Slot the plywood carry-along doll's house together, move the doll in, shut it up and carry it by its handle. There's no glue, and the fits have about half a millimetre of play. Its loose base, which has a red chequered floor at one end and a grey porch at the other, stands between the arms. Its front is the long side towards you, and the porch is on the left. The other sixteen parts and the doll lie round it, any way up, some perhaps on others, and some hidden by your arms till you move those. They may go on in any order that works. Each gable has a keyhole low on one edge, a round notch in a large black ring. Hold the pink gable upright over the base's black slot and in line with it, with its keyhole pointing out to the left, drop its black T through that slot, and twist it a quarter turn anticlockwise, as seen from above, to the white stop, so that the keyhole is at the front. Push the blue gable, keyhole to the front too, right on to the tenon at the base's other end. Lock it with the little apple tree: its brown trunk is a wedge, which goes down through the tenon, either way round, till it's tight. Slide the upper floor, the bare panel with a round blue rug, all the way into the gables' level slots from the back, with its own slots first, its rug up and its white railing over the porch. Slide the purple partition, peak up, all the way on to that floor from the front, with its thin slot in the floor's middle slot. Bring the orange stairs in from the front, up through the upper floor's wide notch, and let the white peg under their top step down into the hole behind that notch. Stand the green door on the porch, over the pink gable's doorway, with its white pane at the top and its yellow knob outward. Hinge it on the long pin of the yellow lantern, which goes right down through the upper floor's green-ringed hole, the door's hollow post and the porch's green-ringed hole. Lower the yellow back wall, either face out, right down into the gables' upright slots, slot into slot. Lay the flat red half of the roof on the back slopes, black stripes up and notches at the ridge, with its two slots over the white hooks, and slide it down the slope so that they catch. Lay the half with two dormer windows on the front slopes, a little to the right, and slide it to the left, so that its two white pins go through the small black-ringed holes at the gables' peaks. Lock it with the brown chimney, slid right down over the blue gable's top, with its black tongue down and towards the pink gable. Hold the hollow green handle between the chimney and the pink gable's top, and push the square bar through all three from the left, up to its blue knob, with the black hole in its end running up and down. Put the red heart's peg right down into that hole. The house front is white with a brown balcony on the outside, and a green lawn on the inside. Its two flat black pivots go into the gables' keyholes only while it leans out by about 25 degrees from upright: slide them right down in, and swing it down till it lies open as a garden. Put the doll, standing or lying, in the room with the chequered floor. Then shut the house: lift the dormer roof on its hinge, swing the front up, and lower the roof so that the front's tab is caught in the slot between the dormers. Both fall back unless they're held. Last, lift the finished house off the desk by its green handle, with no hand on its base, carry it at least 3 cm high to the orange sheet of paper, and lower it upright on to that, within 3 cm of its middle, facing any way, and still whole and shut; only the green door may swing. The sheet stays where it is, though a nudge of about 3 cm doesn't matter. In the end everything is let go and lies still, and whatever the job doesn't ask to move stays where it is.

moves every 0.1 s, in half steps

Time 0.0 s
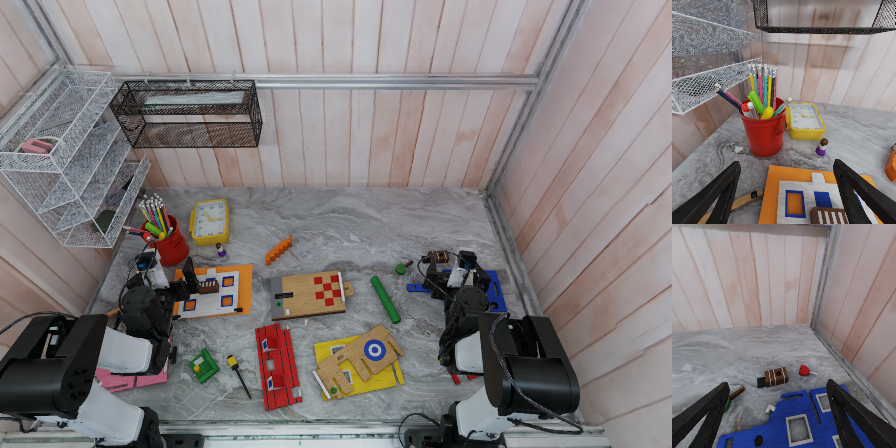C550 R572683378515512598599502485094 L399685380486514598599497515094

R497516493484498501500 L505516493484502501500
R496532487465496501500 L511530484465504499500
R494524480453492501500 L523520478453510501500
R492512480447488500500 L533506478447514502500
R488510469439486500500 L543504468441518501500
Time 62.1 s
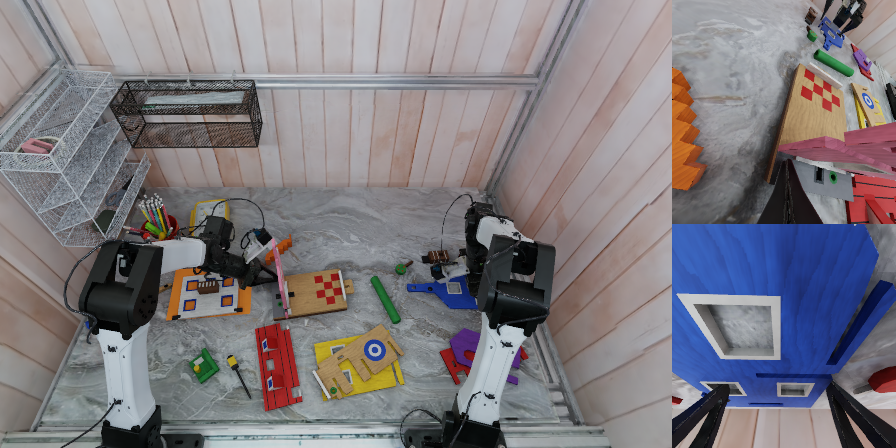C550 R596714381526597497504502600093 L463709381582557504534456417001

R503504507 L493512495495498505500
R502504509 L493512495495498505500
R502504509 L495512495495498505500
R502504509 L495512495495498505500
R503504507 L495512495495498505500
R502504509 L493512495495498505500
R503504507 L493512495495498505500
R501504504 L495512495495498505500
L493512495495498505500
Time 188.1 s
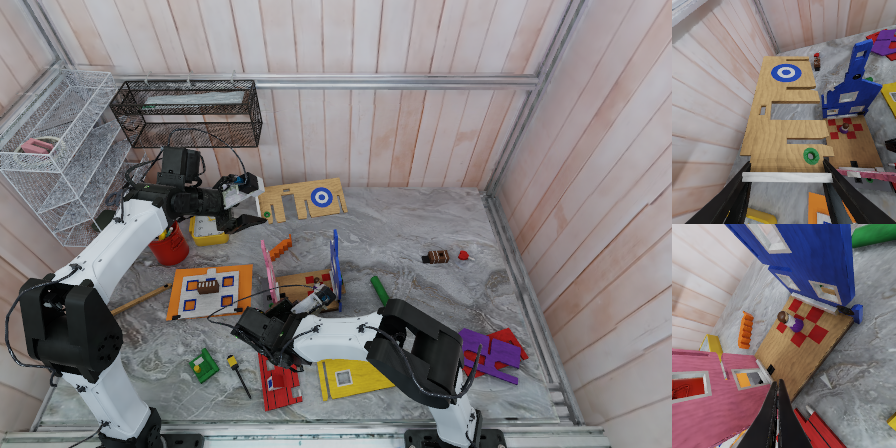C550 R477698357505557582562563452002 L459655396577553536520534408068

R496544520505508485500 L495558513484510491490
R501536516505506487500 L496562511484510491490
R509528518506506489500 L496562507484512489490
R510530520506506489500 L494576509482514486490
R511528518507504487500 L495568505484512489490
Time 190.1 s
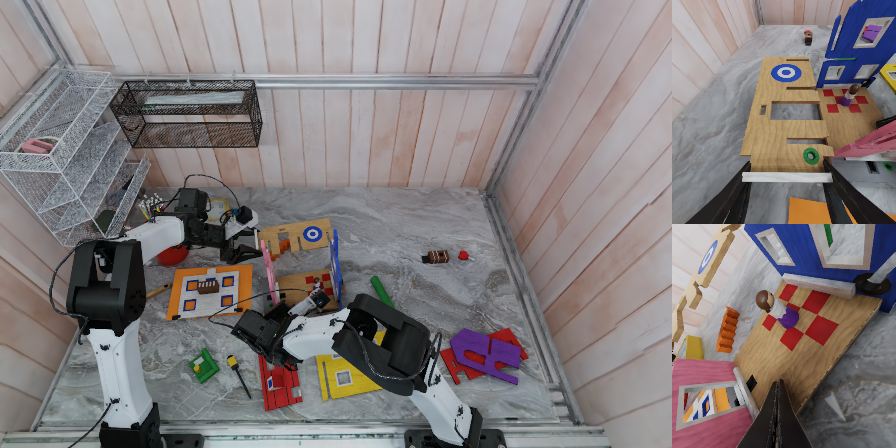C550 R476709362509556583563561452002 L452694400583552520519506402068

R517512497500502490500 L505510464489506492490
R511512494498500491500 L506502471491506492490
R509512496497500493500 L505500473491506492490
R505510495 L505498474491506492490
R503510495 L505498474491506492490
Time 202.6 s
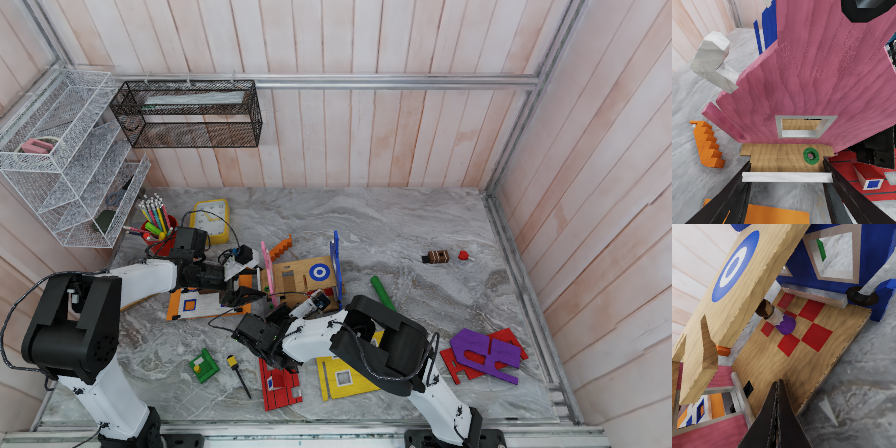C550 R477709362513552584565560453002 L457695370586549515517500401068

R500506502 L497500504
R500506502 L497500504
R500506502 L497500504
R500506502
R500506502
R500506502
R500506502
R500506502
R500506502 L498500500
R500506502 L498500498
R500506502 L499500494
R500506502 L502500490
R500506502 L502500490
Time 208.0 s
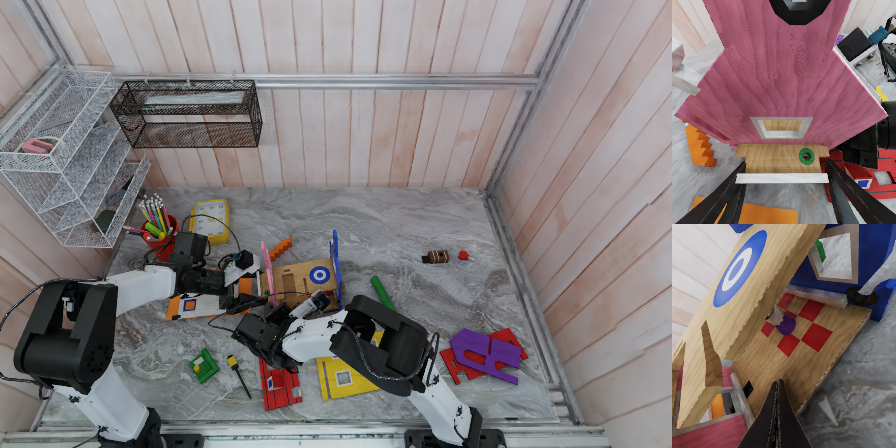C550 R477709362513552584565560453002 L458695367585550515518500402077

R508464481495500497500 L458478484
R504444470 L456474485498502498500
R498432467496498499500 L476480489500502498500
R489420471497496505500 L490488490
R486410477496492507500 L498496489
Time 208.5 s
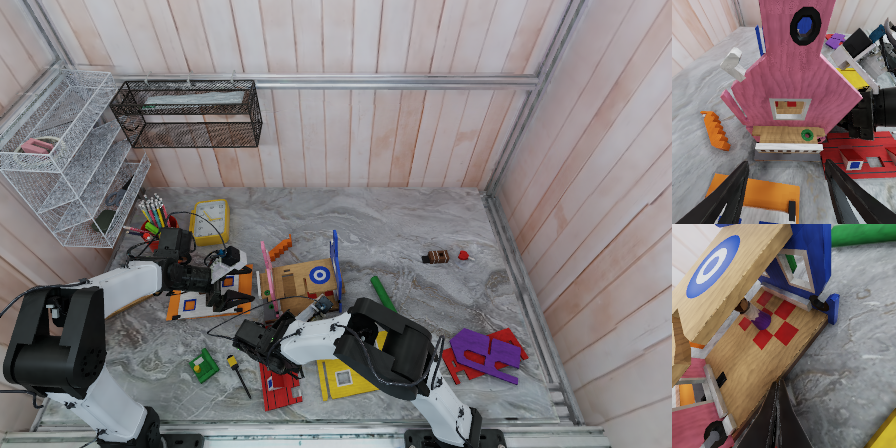C550 R482711355518560578572545448003 L451691367585550517519501402077

R482390486501488515500 L500498492
R492368490501482516540 L500496492
R505364487496474511540 L500496492
R522372480493468507540 L499496494
R531384480491464504526 L499496494
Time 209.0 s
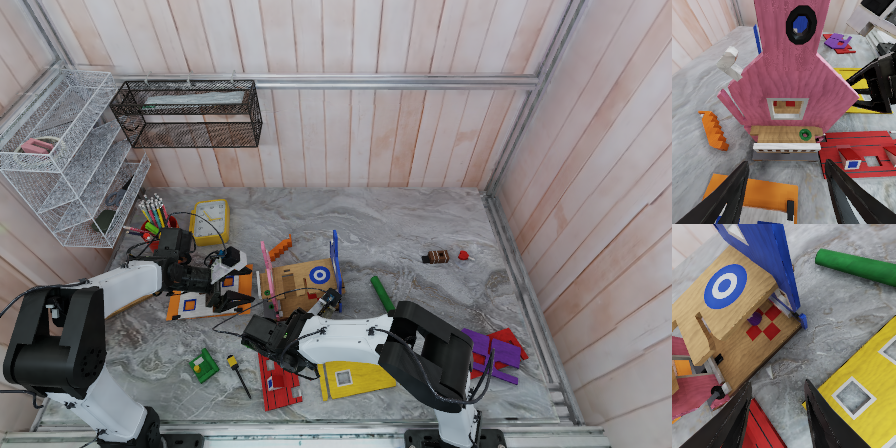C550 R488701347514571569581531451051 L451691366585551516519500402077

R518402491498472508517 L499496496
R517412495498470508505 L499498496
R520420494498468510500
R529426489495462507500
R524424491494460509500
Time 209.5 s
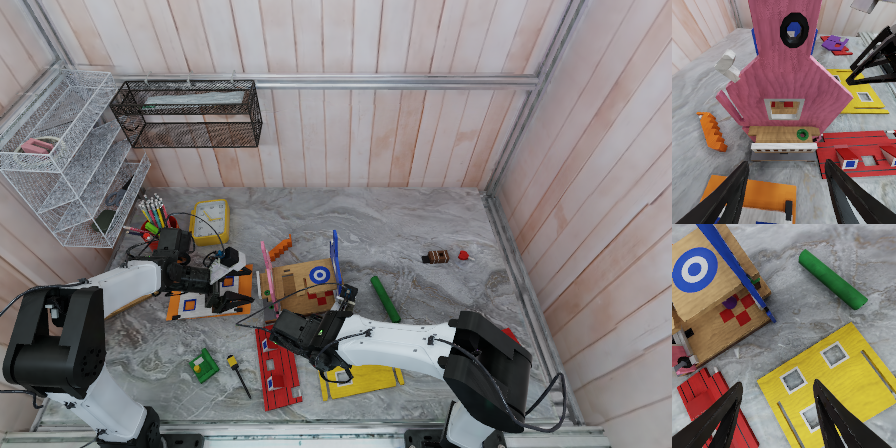C550 R501696338509582556592514464068 L451691366585550515518500402077

R515434495496458509500
R511446496495456507500
R506454501495454505500
R499456506495454507500
R489460512496454509500
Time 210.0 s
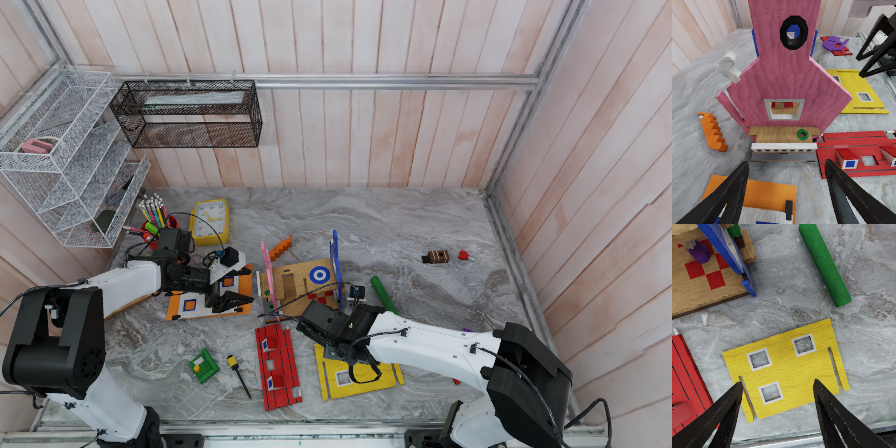C550 R511696331505593537599499489068 L451690366586549516518500402077

R487464516496454509500
R479468522498454512500
R476472528499456514500
R472478537505462517500
R469484543511470518500
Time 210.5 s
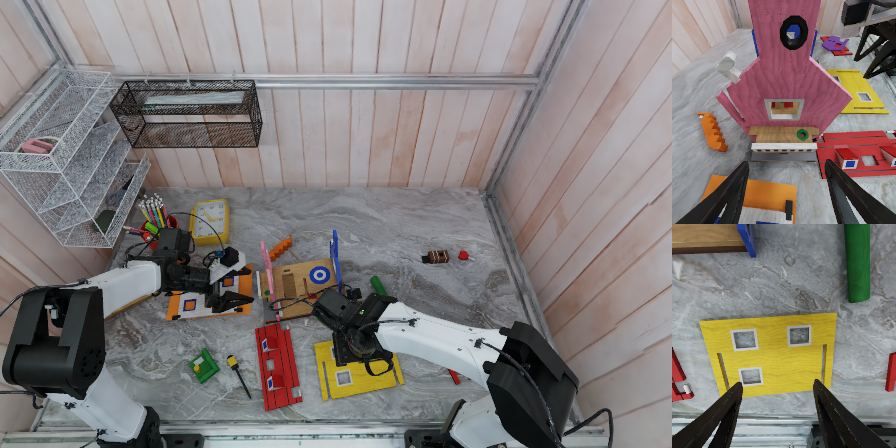C550 R515699328502598518599496513068 L451690366586549516518500402077

R466484546515476519500
R462480549520486520500
R461476553526492522500
R460474555528496522500
R464476558529500520500
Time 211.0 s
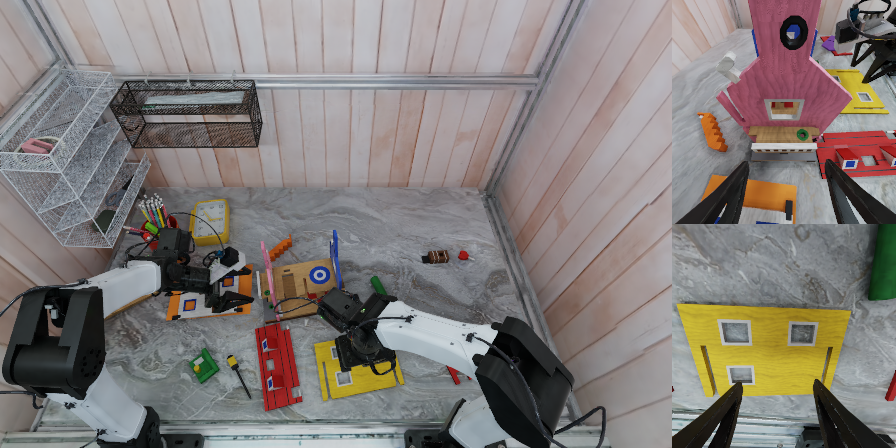C550 R517704327502599511598496521068 L451690366586549516518500402077

R464474560531502520500
R464472560531502520500
R462466560533502521500
R459462561533502521500
R460460559533502521500
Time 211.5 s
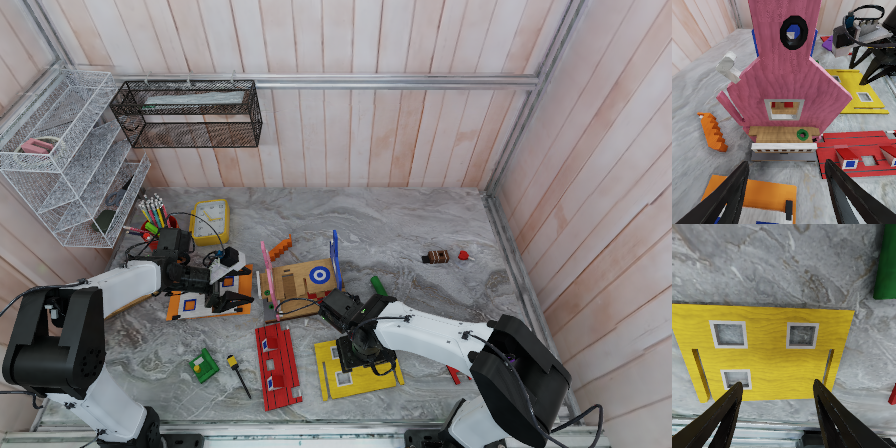C550 R517706327502599511598496520068 L451690366586549516518500402077

R460460559533502521500
R460460559533502521500
R462460556531502518500
R466462548527502518500
R472468539522500514500
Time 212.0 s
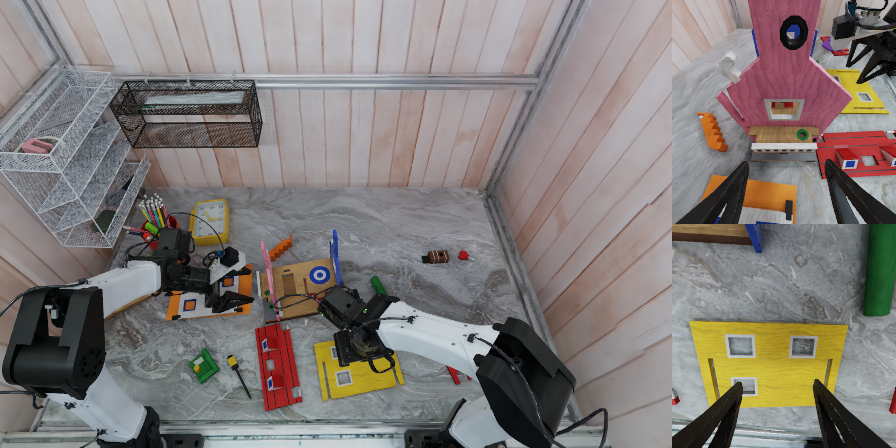C550 R515703331497598519598499520068 L451690366586549516518500402077

R478478528514500511500
R487490516507500505500
R495498505
hold
hold
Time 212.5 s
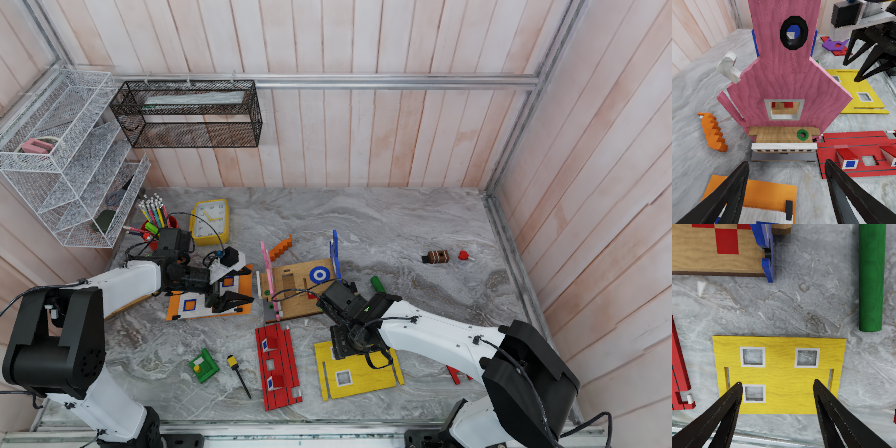C550 R512701334494597525598501519068 L451690366586549516518500402077

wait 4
R493516507502500502500
R485530513503500505500
R487546516
R496560509
R504558503
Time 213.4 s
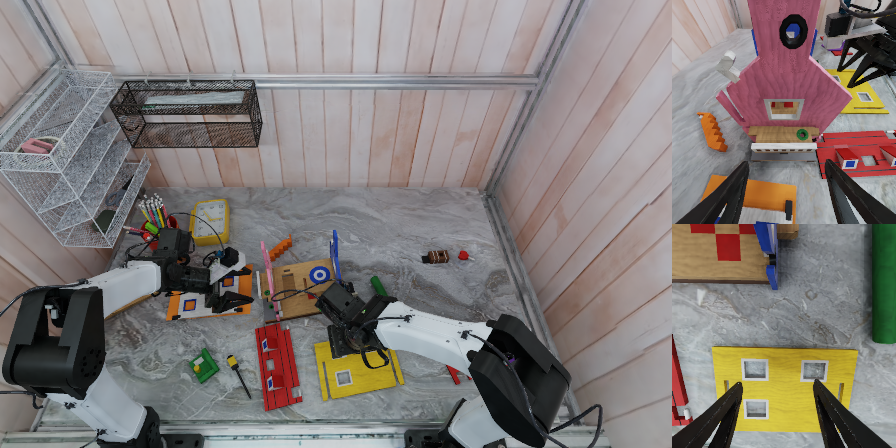C550 R511705337492596527598503519068 L451690366586549516518500402077

R502544500
R502536500
R505534497498500498500
R507536493495500495500
R510532492495500495500
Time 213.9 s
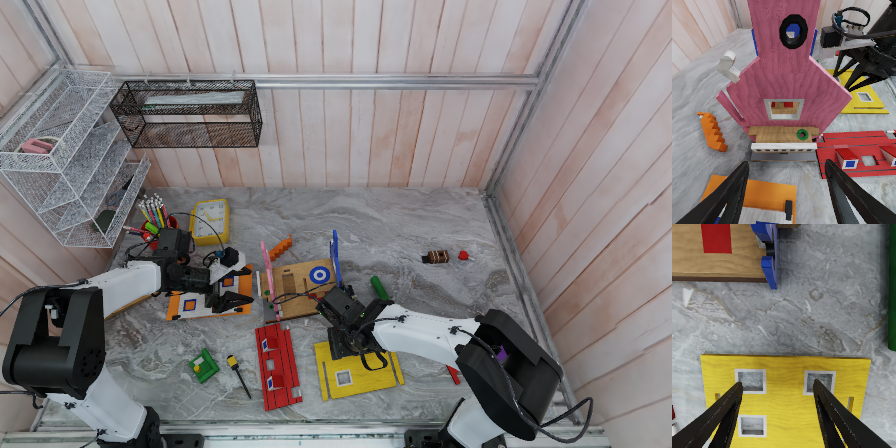C550 R510709338491596527598503519068 L451691366586549516518500402077

R512532490495500495500
R514534489495500495500
R514536489493500493500
R512532490493500495500
R512526490495500495500
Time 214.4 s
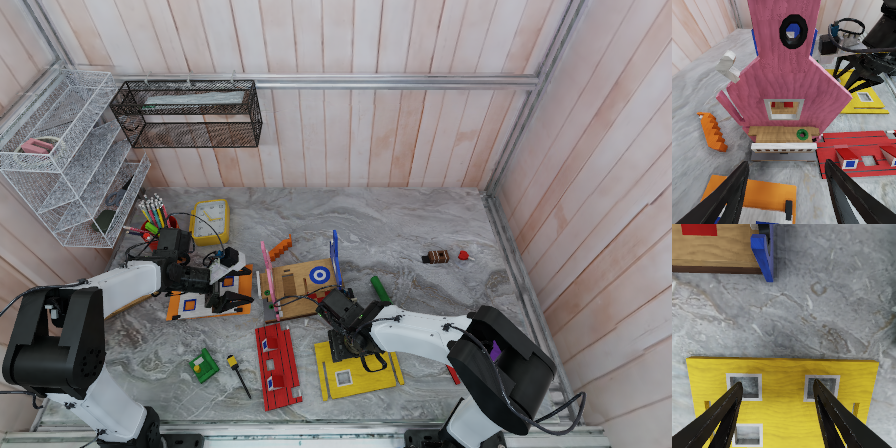C550 R511712337492596526598502519068 L451691366586549516518500402077

R510520490
R510520490495500495500
R510518490495500495500
R510518490495500495500
R510516490
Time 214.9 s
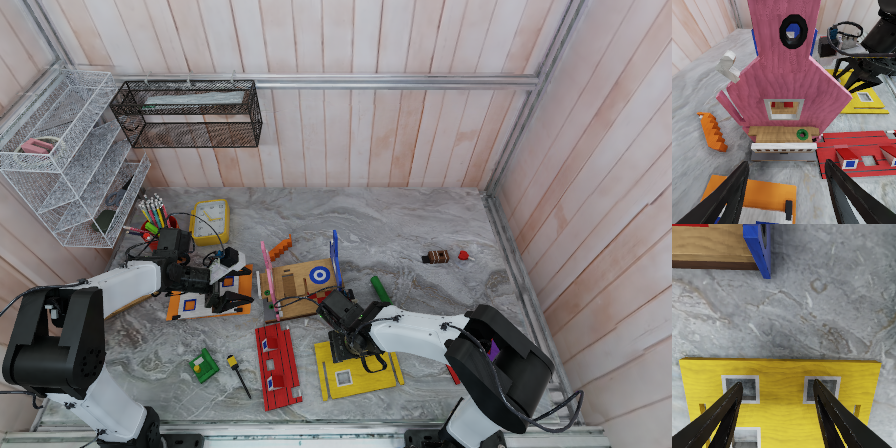C550 R511713337494596526598501519068 L451691366586549516518500402077

R508512491
R503506496
hold
hold
hold
hold
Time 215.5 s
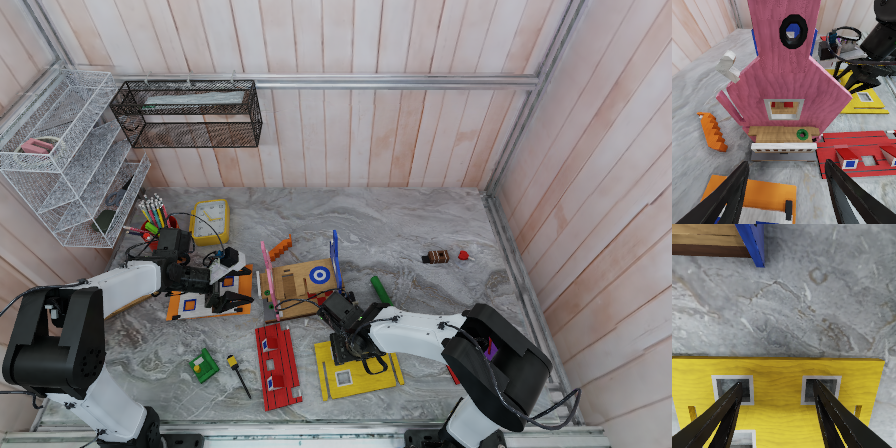C550 R512714336495597524598500519068 L451691366586549516518500402077

R498500500500500502472
R498500500500500502472
R500500500500500502485
R500500500500500502491
R500500500500500502491
R500500500500500500491
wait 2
R507482493498500498490 L497488483488502498500
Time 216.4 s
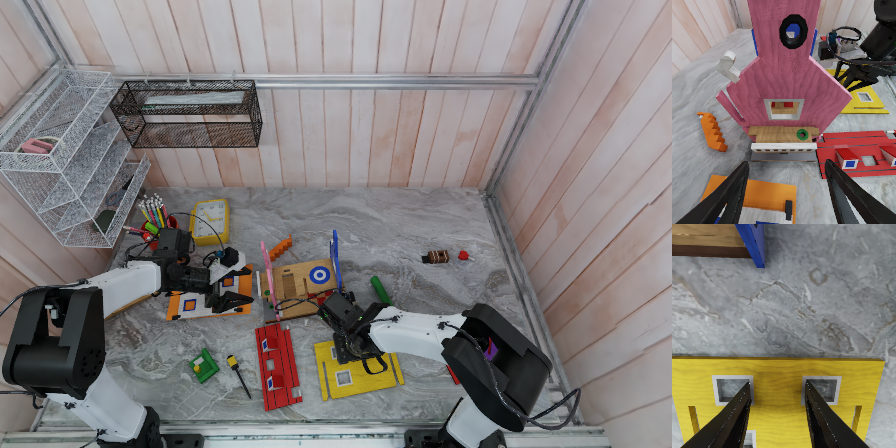C550 R512714336495597525598501519049 L451691366586550515518499402077

R516466489495500493490 L495474464478504498500
R519436487504502491490 L507452446464506495461
R516406491514504493490 L520426439461510490461
R516394489533504496490 L536414432456512487480
R520398482549504498490 L542414421449512488500
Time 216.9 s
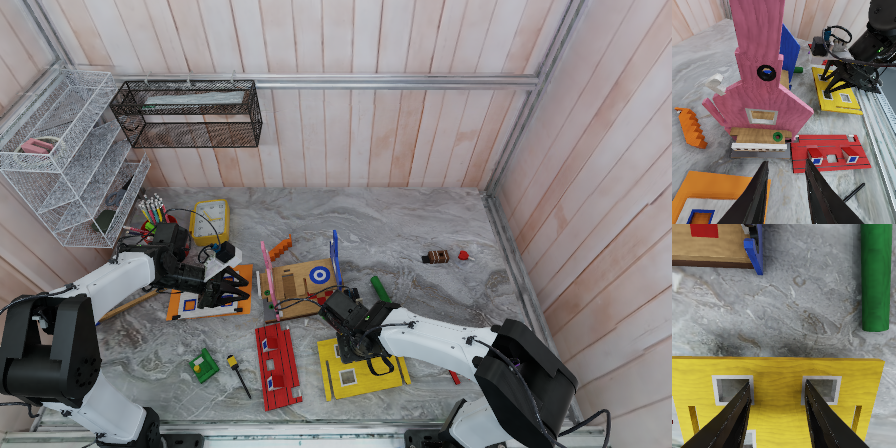C550 R514704333495595531598499520049 L452682358586550504516481403038

R527412477556502495490 L548416414445514489500
R537426479558504493490 L548414414443512489500
R529424496559506491490 L547414416445510491500
R517414507560506494490 L547414418445508491500
R498402520560506498490 L547426428454506493500
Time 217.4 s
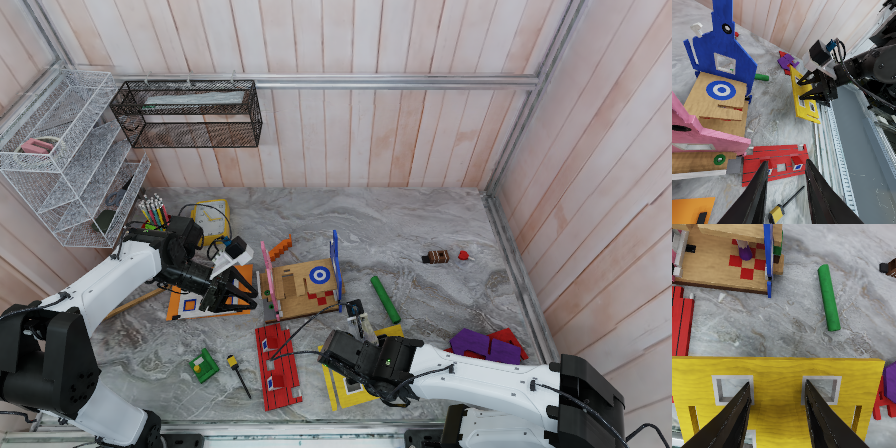C550 R516692328494581558597490524049 L461669344587546484507456411038

R485394526561504502490 L544436441462504495500
R482402527550504504490 L535454458474502495500
R469396531549502510490 L528466473483502495500
R460392535549502510490 L527476479491502494500
R453394533547500511490 L526482483493504495500
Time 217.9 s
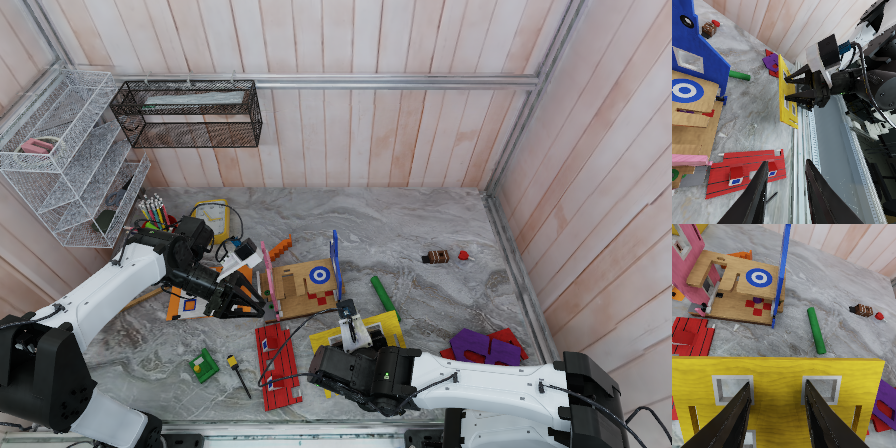C550 R511680331491565575596485524049 L466664337587544477505445417038

R446392536547500511490 L521486486495504495500
R446400534545500509490 L512490490495502495500
R451404531543500509490 L507492493495500495500
R460414525537502507490 L507492493495502495500
R465420524533504509490 L507492493497502495500
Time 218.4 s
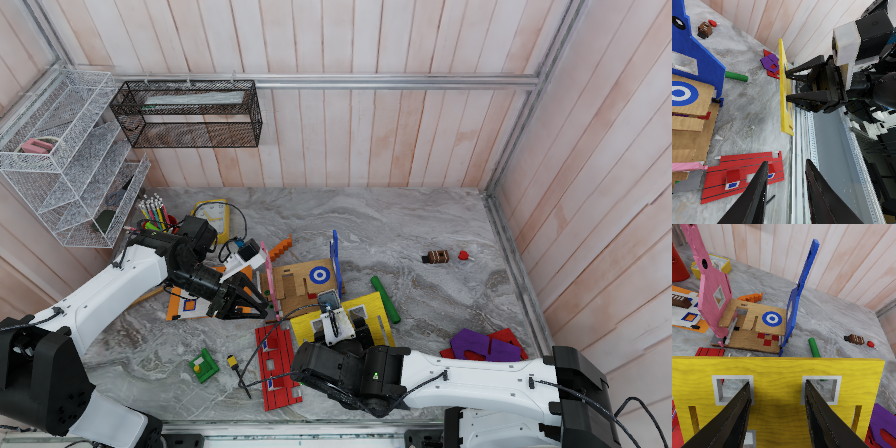C550 R503670335487552585595483525049 L467664336587543476505445417038

R469426520529504508490 L507490493497502495500
R472430519525504507490 L505492493
R476436516523504509490 L505494495
R477438514521506508490 L503496496
R481442513521506508490
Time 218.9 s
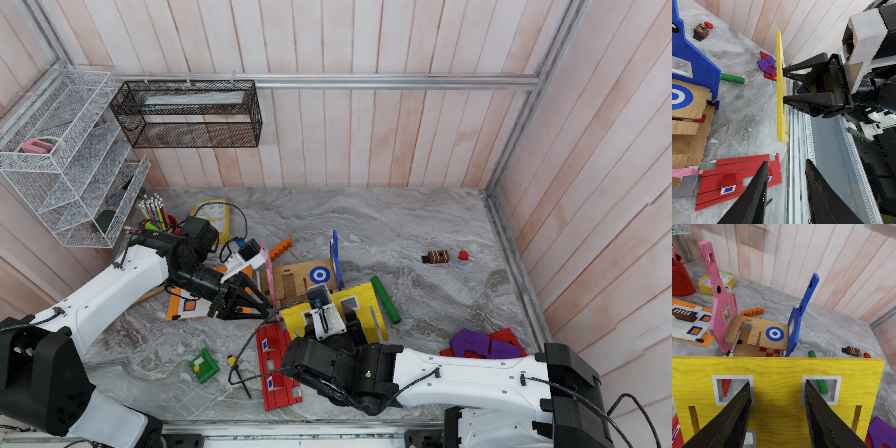C550 R498665338487544589595480524049 L468663335588541475503444417038

R484446511519506508490
R486448509516506509490
R484450511516506509490
R484450511515506509490
R488454510515506509490
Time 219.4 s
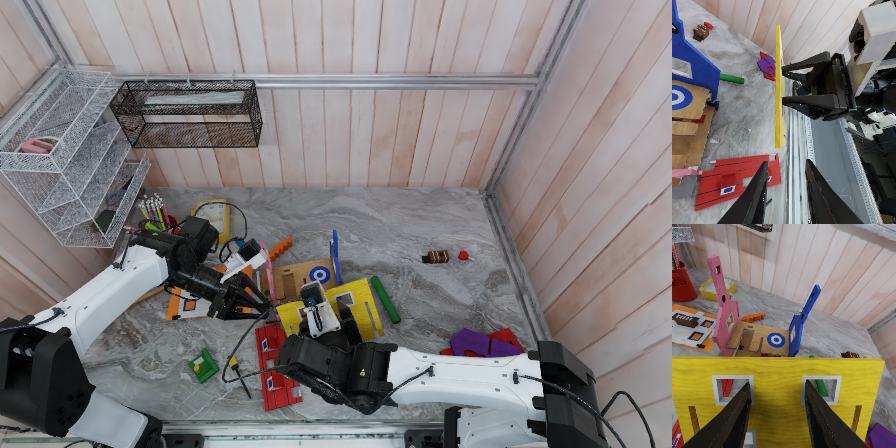C550 R496663339487541590595479524049 L468662335588541475503444417038

R492454509513506509490
R495456507513508509490
R495458505513508509490
R497460505511508508490
R497462505511506508490
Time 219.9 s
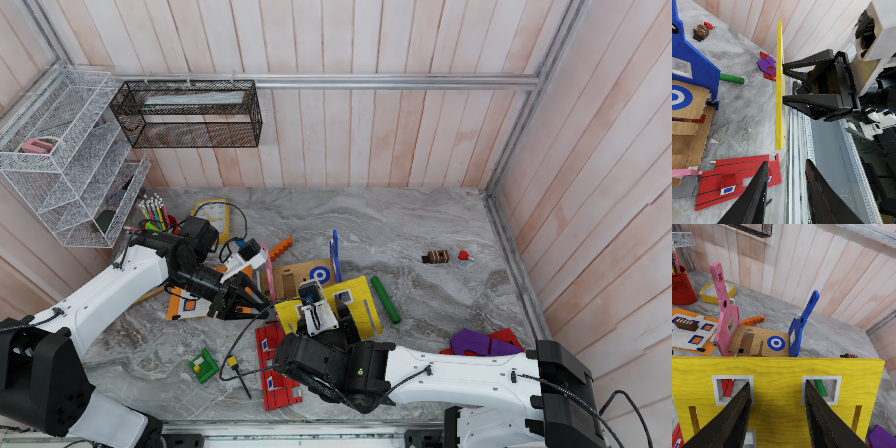C550 R495661339487539591595479522049 L468662335588541475503444417038

R497466504509506508490
R500480502507504505490
R500490500
hold
hold
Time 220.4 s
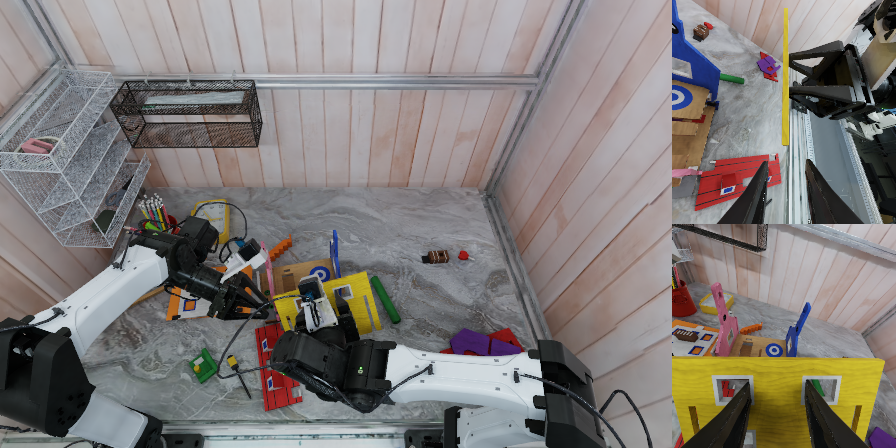C550 R495657340488535593596481519049 L468662335588541475503444417038

hold
hold
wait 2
L505502505
L511502508504498501500
L515504505
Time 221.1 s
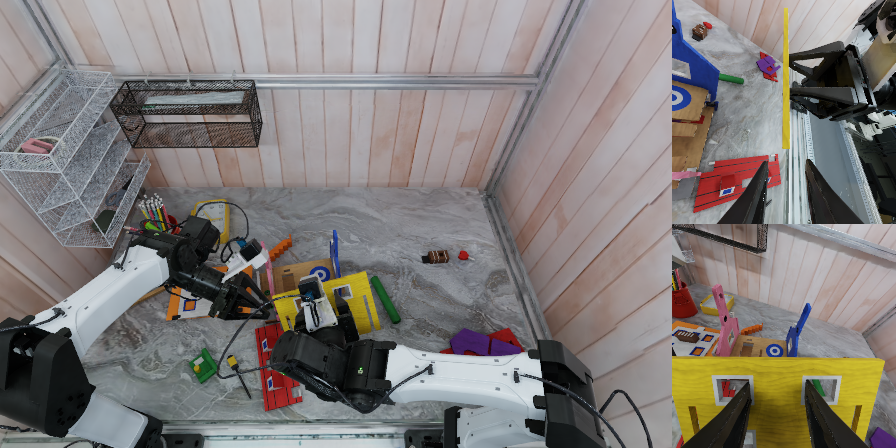C550 R495657340488535593596482519049 L469662335588541475503444417038

L517506505
L516512503
L515514505
L515516505
L515514505
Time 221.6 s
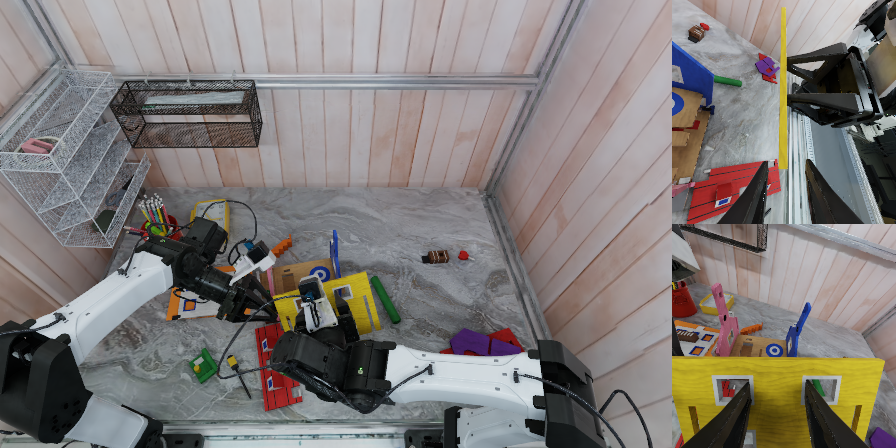C550 R495658340488535593596481519049 L473663334588540475502444417038

L514514503
L512514500504498503500
L508514500
L505512505
L500512508
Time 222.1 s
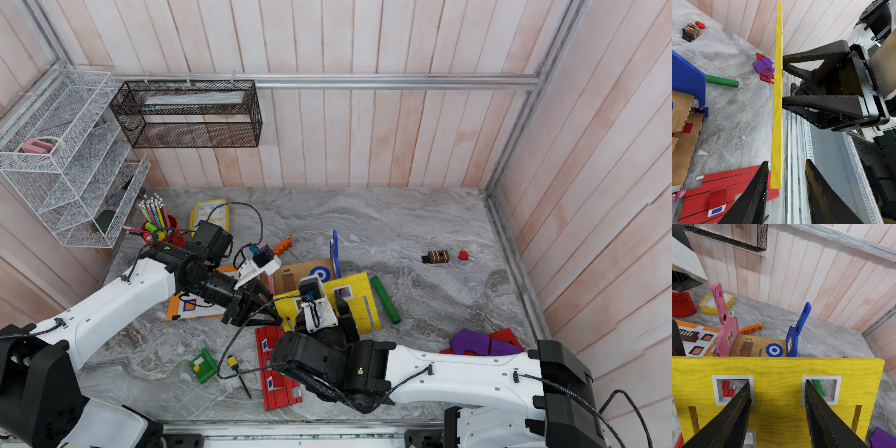C550 R495658340488535593596481519049 L475664333588540475502444417038

L500510508
L498510508
L498512508
L497510505
L497510505
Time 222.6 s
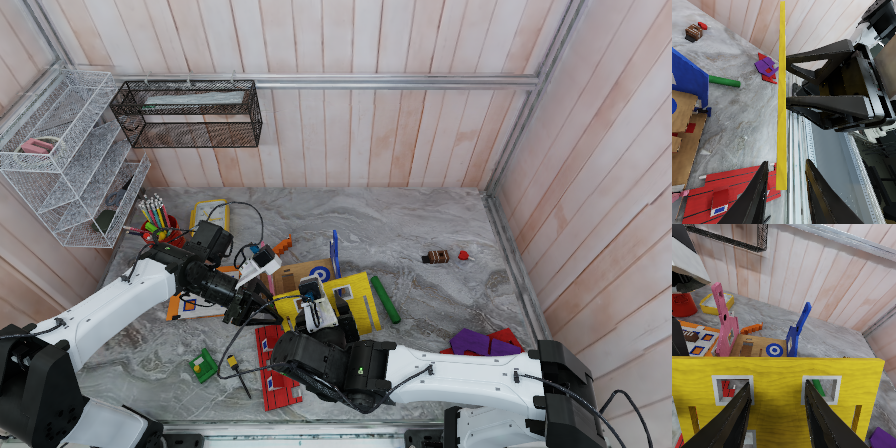C550 R495658340488535593596481519049 L475665333588541476503444417038

L497506504
L499504504
hold
hold
hold
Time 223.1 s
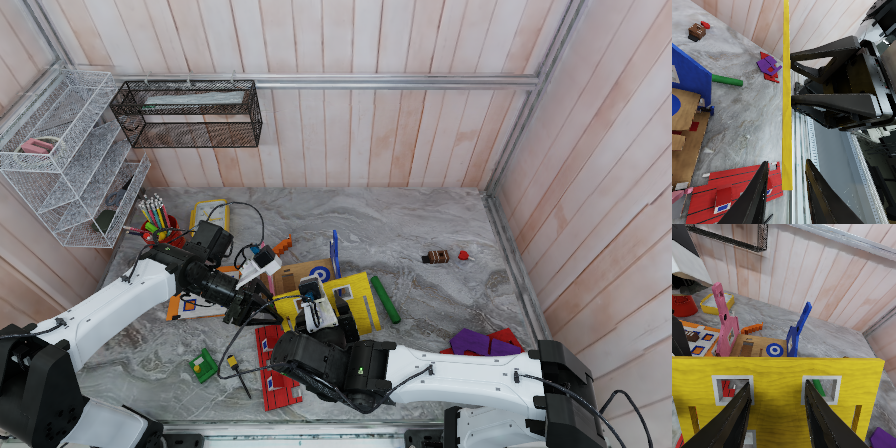C550 R495658340488535593596481519049 L475665334588542476504445416038

hold
L500500500498502500462
L500500498498502500462
L500500498498502500485
L500500500498502500495
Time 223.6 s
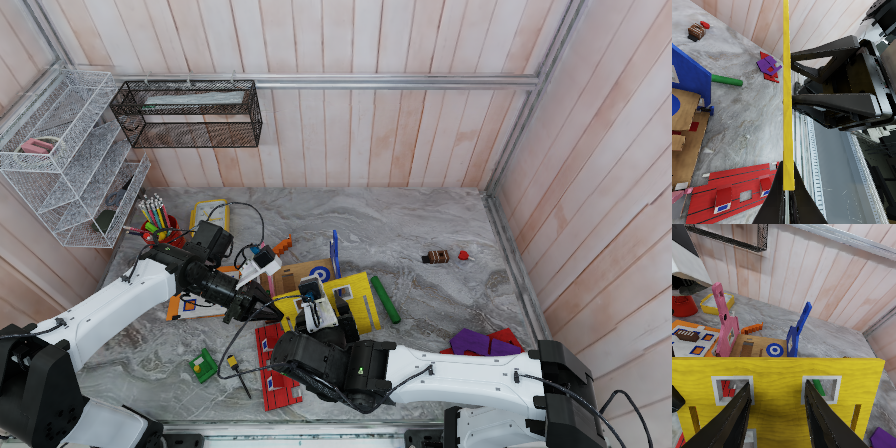C550 R495658340488535593596482519049 L475665334588542476503445416006

L500500500498502500495
L500500498498502500495
hold
hold
hold
hold
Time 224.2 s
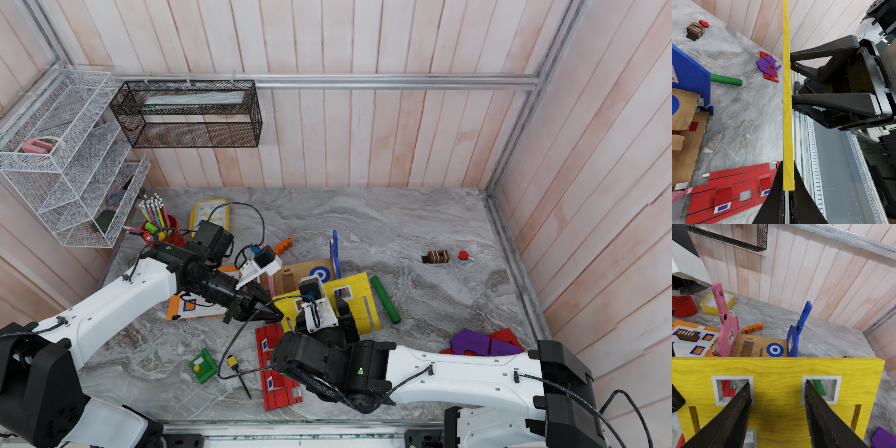C550 R495658340488535593596482519049 L475666334587542476503445416006

hold
hold
R500498500500500498520
R500498500500500500520
R502498500500500498514
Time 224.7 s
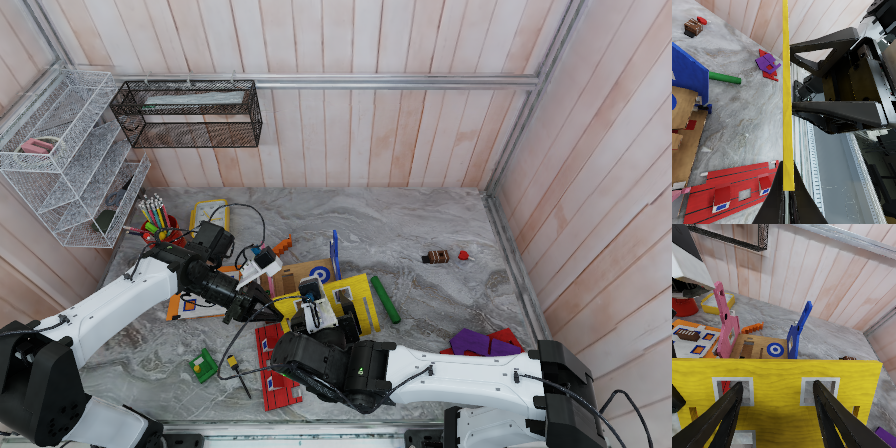C550 R495658340488535593596482520067 L475666333587542475503444417006

R504500501 L502496502
R507498493500502498500 L501492504
R511496484 L502490509502498500495
R507492475 L505472527508498502495
R504486470500502500500 L507454548514496503495
R504486480 L508440563520496504495
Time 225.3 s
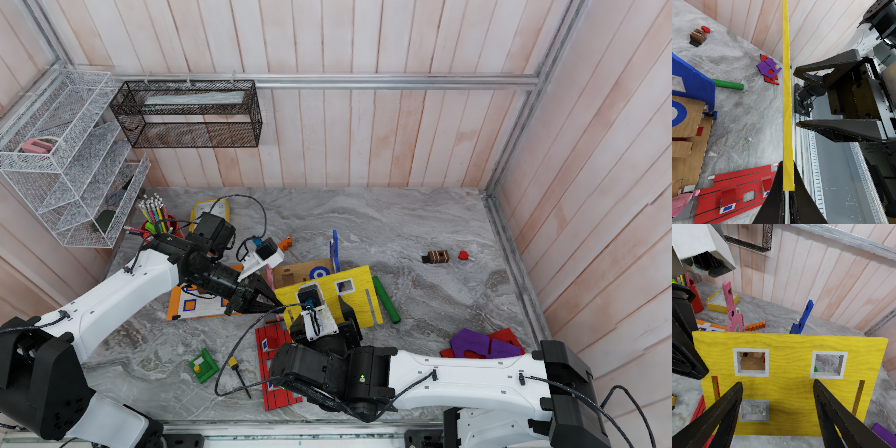C550 R495657336486536592596482522068 L476663336587542475503446416006

R506492491 L503440568523494507495
R508500500 L499446565521494508495
R506500501 L497448565523492509495
R504498503 L495446564523492509495
R504498503 L493444566525492509495
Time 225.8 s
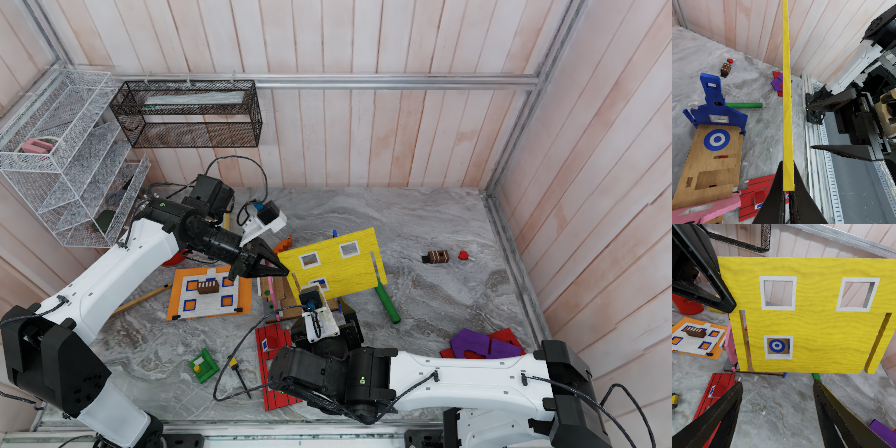C550 R495656335487536592596482521068 L478648350587546485505461408006

L493462547516494509495
L489464547518494510495
L486462550518492512495
L485448564526492511495
L486462548521492508495
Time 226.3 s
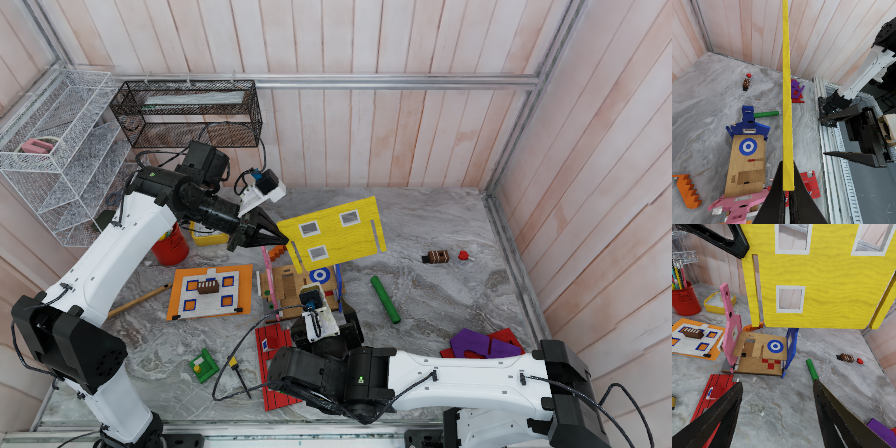C550 R496656335488535593596482520068 L478638360586550493507473404006

L480464547522492511495
L476464550524490513495
L473452566530490514495
L461460572535488517495
L453472574537488522495
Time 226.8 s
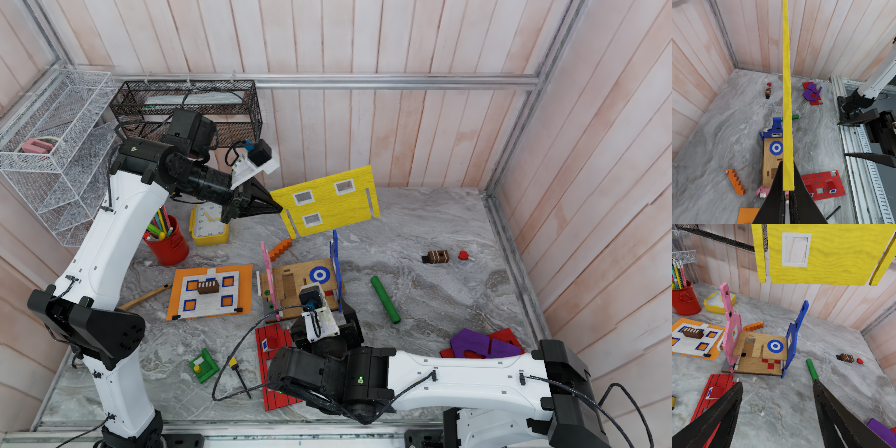C550 R495656335488535593596482520068 L474626371584554507512495401006

L453490562531488520495
L450520559522490523495
L446548557514490523495
L447558563512492523495
L450574555504492521495
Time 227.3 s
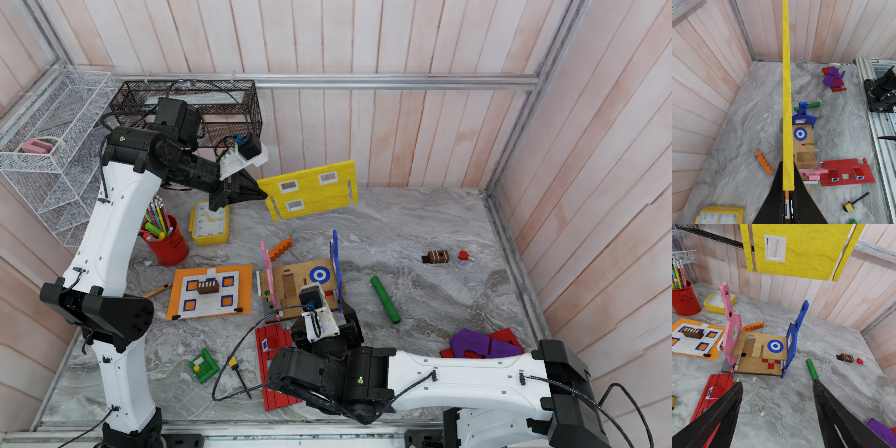C550 R495656335488535593596482520068 L466629381578561517515508401006

L455588542498494520495
L461592533493496517495
L467574520498496512495
L473546513505496507495
L479536504507496507495
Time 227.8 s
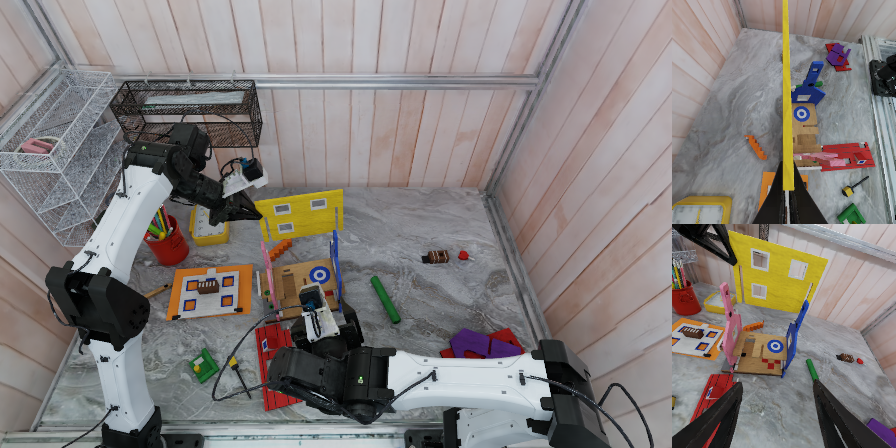C550 R495656335488535593596482520068 L460650384572569508515496401006

L481512502511496506495
L485490503516494503495
L486486499514494503495
L487488495512494502495
L489492494508494502495
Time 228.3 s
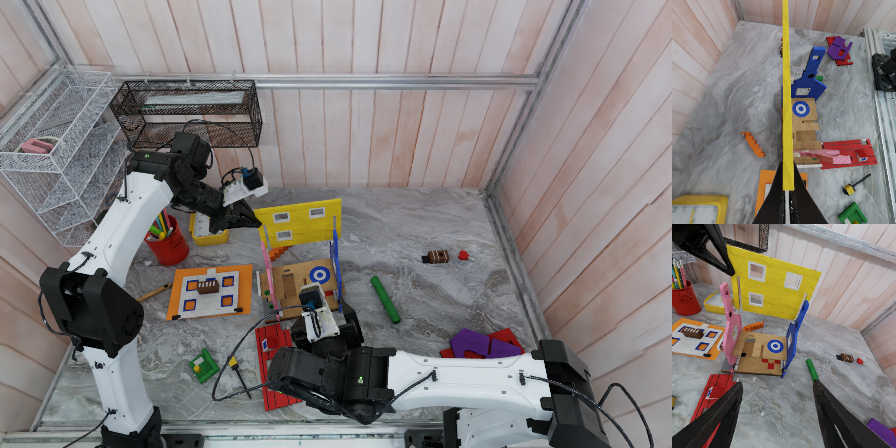C550 R495656335488535593596482520068 L459653382571570508515496401006

L489494492505494503495
L489494492505494503495
L489494492505494503495
L491490492506494501495
L491488494505494503495
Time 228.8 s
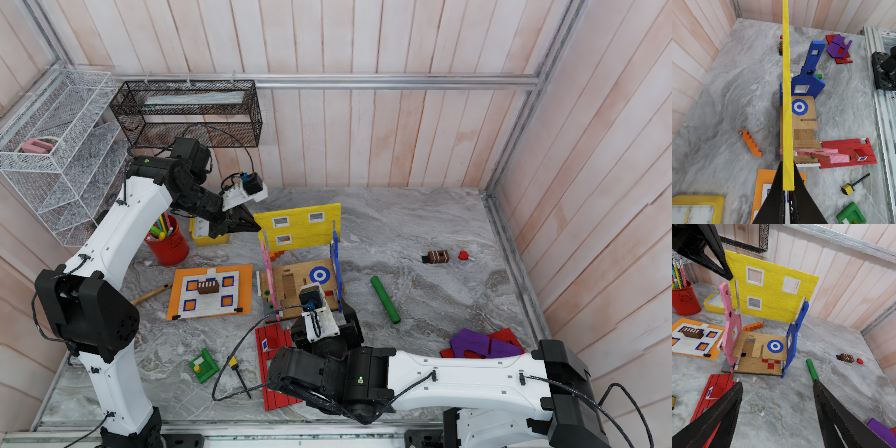C550 R495656335488535593596482520068 L459655381571570508515496401006

L493488496505494503495
L493488496504496503495
L493488496504496503495
L493488496504496503495
L493488496504496503495
L495490497
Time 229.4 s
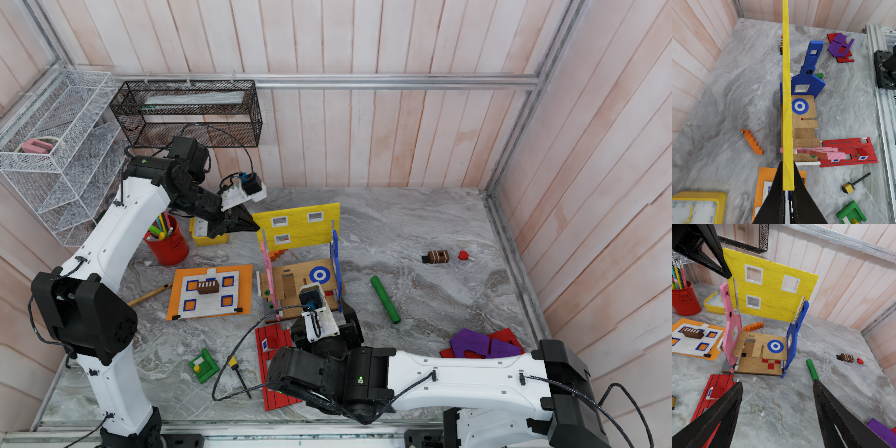C550 R495656335488535593596482520068 L458654380570571510516498401006

L496494499
hold
L500504502
L500504502
L500504502
L500504502
L500504502
L500504502
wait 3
L497502504
L495502503502498498495
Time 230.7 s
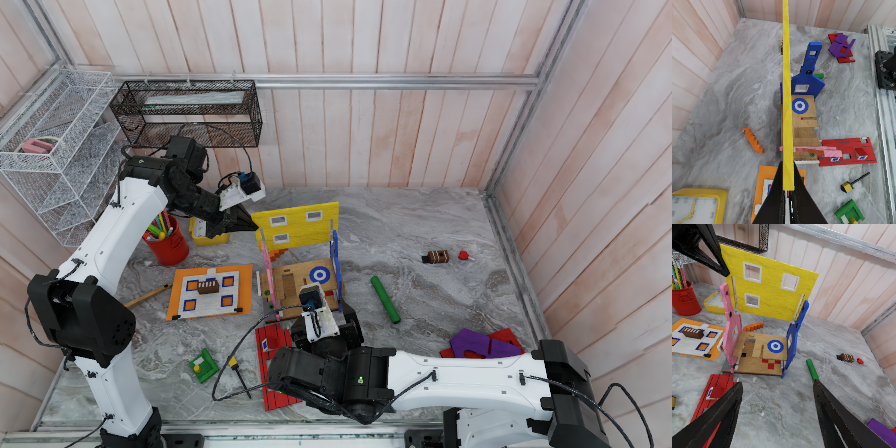C550 R495656335488535593596482520068 L458653380570571511517498401006

L497502504
hold
L502488500
L502486500
L502486498
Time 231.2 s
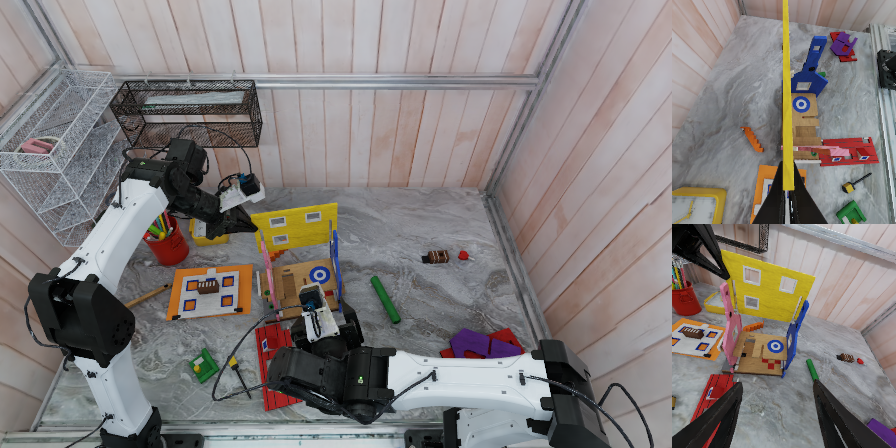C550 R495656335488535593596482520068 L457655381570571511518498402006

L502488498
L502488498
L502490498
L500494498
hold
